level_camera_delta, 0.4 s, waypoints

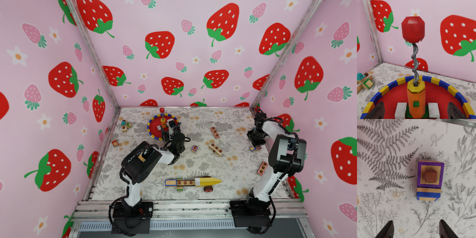R 504 835 482, 18 98 8, 21 4 -98, 50. L -59 717 534, -43 2 90, 90 4 43, 70. Camera 904, 1 78 63, 100 -2 0

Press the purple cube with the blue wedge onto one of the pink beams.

R514508488495504493501 L499500499500501499501
